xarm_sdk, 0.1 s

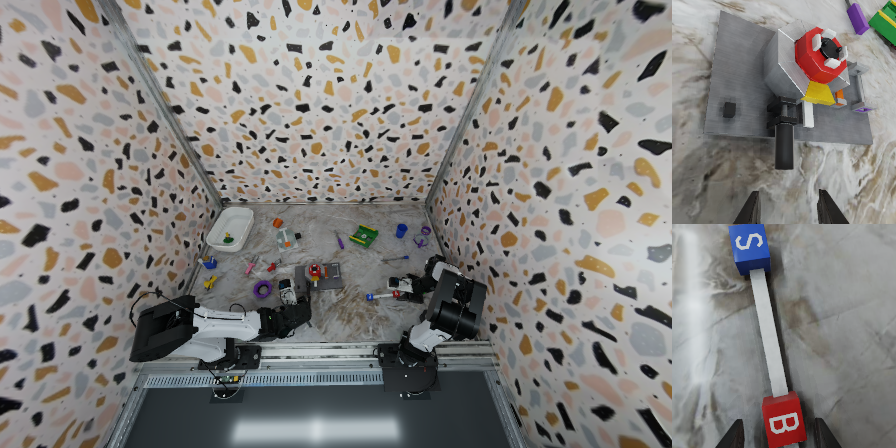R 212 -318 30, 11 49 -86, 99 -11 6, 42. L 184 61 57, 74 -28 -62, 8 -87 49, 35. Camera -138 -48 898, 64 -2 -77, -1 -100 1
right.set_servo_cartesian([211.7, -317.7, 29.9, 176.0, -29.9, 85.8])
right.set_gripper_position(382)
left.set_servo_cartesian([184.4, 60.7, 57.1, 141.5, -38.0, 31.3])
left.set_gripper_position(320)

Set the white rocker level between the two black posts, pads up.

right.set_servo_cartesian([215.7, -314.2, 22.0, 176.2, -30.1, 85.1])
right.set_gripper_position(383)
left.set_servo_cartesian([184.4, 60.6, 57.1, 141.5, -38.0, 31.3])
left.set_gripper_position(310)
